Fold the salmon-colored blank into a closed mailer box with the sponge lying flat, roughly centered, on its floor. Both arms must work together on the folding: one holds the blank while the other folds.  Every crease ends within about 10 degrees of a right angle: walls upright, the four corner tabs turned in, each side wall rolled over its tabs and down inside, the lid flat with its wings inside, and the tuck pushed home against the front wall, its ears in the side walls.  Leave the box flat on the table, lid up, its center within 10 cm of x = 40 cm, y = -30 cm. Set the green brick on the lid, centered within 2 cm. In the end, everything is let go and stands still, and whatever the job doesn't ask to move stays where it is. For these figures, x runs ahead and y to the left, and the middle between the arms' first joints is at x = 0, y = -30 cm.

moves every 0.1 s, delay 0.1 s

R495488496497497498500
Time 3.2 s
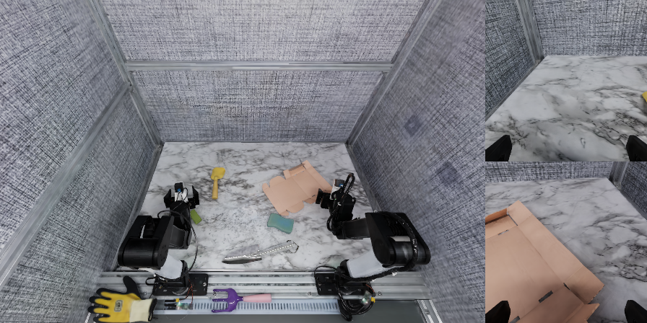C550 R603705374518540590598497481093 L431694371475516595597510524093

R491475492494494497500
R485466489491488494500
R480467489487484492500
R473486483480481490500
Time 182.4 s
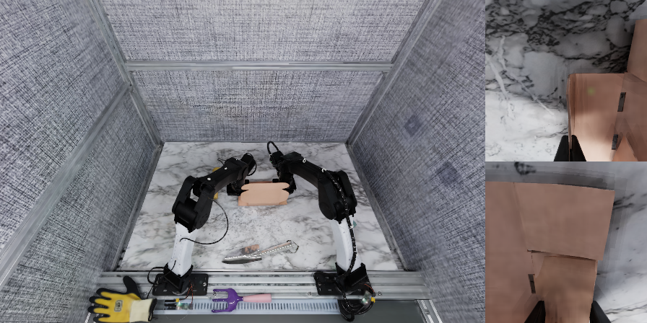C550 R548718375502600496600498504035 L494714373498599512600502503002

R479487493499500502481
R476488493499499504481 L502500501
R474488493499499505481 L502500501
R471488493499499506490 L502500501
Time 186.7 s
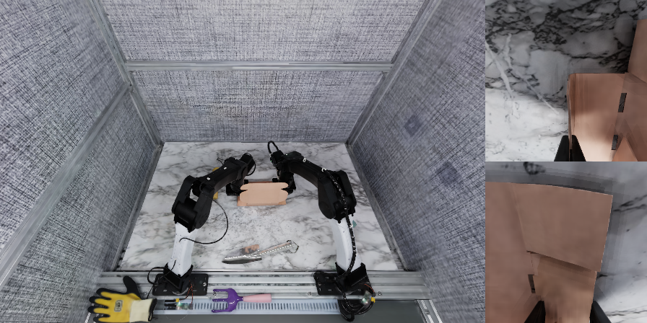C550 R547718375496600494600504504036 L493714373498599511600502504002

R510501500 L501499502
R510500500500500500514 L501500502
R510499500500500499514 L501499502
R509499501500500499509 L501499502
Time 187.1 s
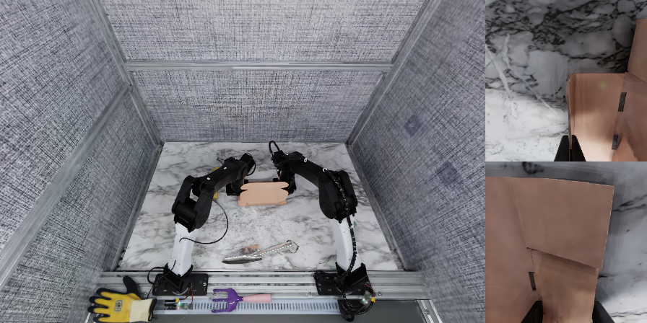C550 R547719375495600493600506504048 L494714374500599512600499505002

R510499501 L497500500500502503499
R509492500501500495500 L496500500500502503499
R509485500501500493500 L496500500500502503499
R509485497501500493500 L496500500500502503499
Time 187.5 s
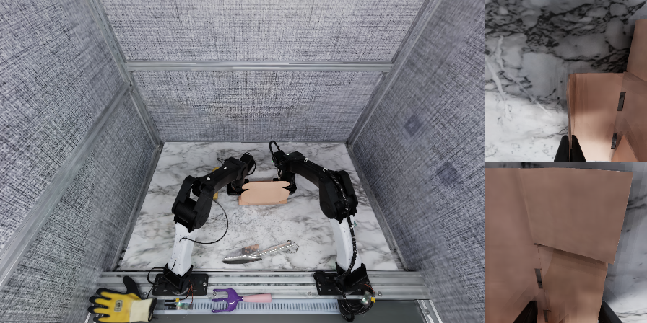C550 R547718375495600493600505504049 L494714374501599512600499505002

R507486495501500494500 L496500500500502503499
R507490492501500495500 L496500499500501503499
R507490493501500496500 L496500499500501503499
R507490494501500497500 L496500499500500503499
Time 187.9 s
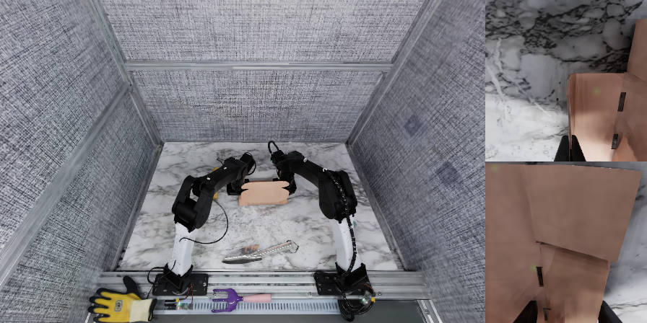C550 R547718373498600492600502505049 L495714374501599512600499503002

R507487497502501497500 L496500499
R507487498502501497500 L496500499
R507487498502500497500 L496500499
R507487498502500497500 L496500499
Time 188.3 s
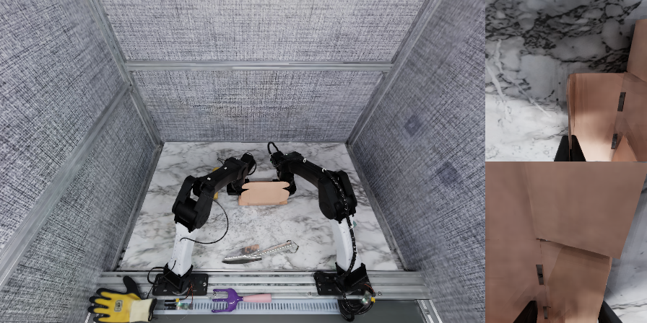C550 R547718373498600492600502504049 L494714374500599512600500503002

R507488499502500498500 L497500498
R507491500502500498500 L497500498
R508497501 L498500497
R508501502500501497500 L497501497
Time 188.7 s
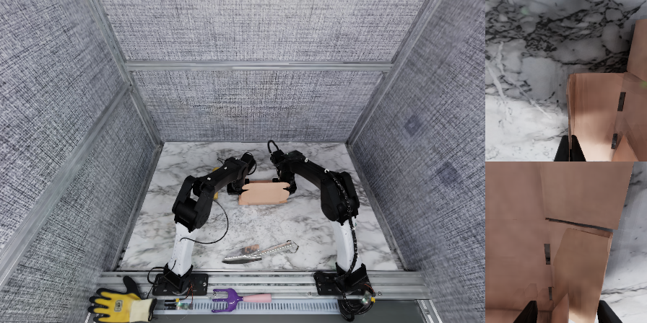C550 R546714372497600494600503505049 L495714375500599513600500504002

R508503502500501497500 L496501496
R507502503 L496501495
R505502504 L496501495
R505502504 L496502495
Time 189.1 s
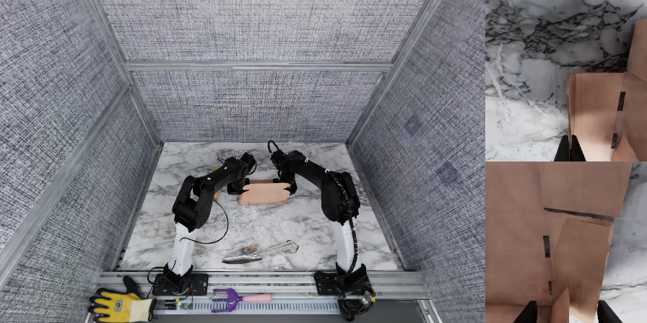C550 R547714372498600493600502505049 L495714375500599514600499504002

R504502503 L496501495
R503502503 L496501495
R501502502 L496501495
R501502501 L497501496
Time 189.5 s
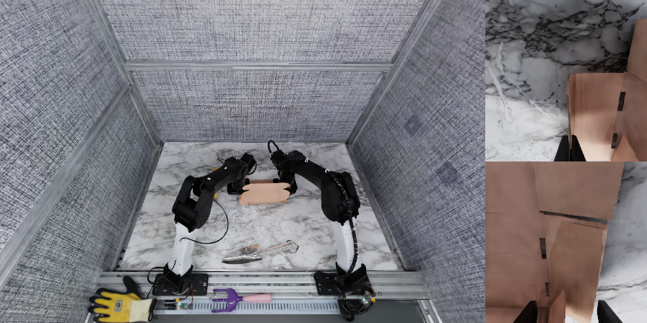C550 R547714372499600494600501505049 L495714374500599513600500504002

R500502501 L497501497
R500502501 L498501498
R500502501
hold
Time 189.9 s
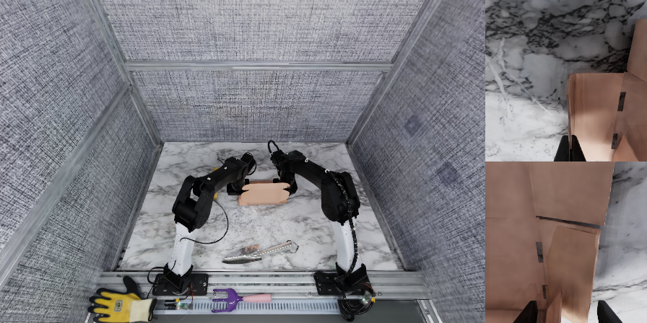C550 R548714372500600494600501505049 L494714374499599512600500504002

hold
hold
hold
hold
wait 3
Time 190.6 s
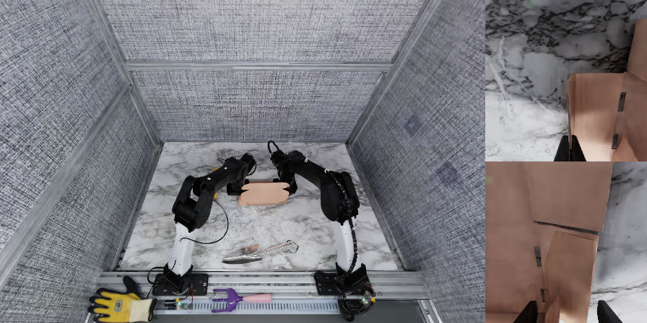C550 R547715373500600494600501505049 L494714373499599512600501504002

hold
R500494499
R500489498
R500490499
R500492498
R500494498
R500495498
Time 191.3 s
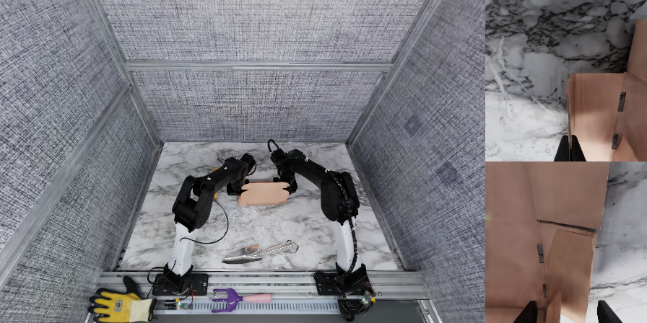C550 R547713372500600493600501505049 L494714373499599512600501504002

R494495498501500500479
R489495498501500501479
R486496498501500501488
R488497497
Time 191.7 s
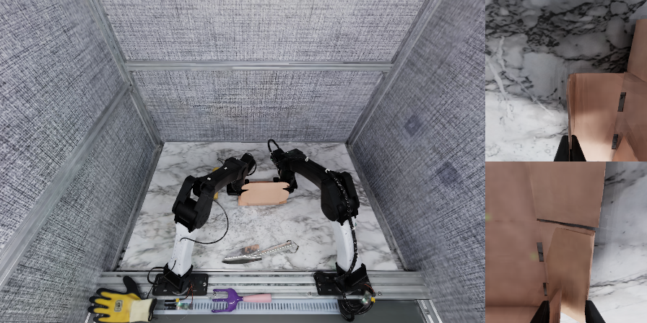C550 R547712373499600494600501503029 L494714373499599512600501504002

R487499496500499500479
R488501496499499500479
R488501497499499500489
R488502497
